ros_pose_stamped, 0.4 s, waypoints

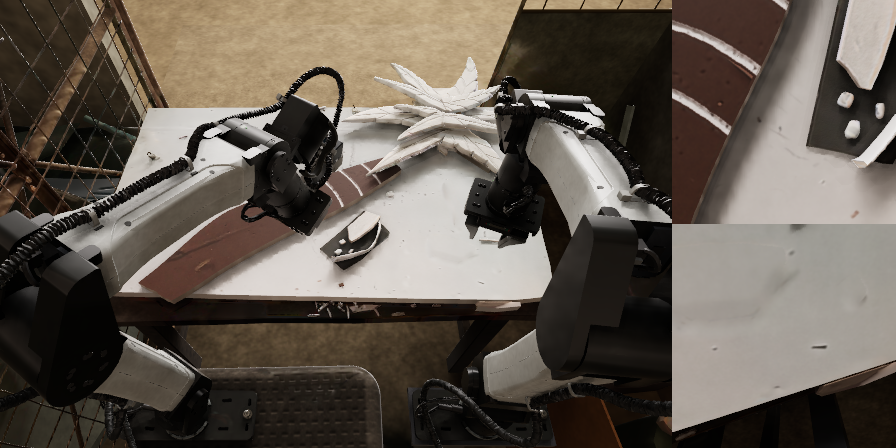R 244 -244 121, -1 1 -100, -38 -92 0, 40. L 279 47 126, 30 -17 -94, -57 -82 -3, 21. Camera -117 -8 705, 55 1 -84, 0 -100 -1
right_pose: {position: {x: 0.2438, y: -0.2439, z: 0.1213}, orientation: {x: -0.981, y: 0.194, z: 0.006, w: 0.002}}
right_gripper: {position: 0.0404}
left_pose: {position: {x: 0.2792, y: 0.0469, z: 0.1262}, orientation: {x: 0.940, y: -0.294, z: 0.171, w: 0.036}}
left_gripper: {position: 0.0212}

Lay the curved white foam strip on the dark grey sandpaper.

left_pose: {position: {x: 0.2655, y: 0.0475, z: 0.1335}, orientation: {x: 0.934, y: -0.318, z: 0.156, w: 0.052}}
left_gripper: {position: 0.0223}
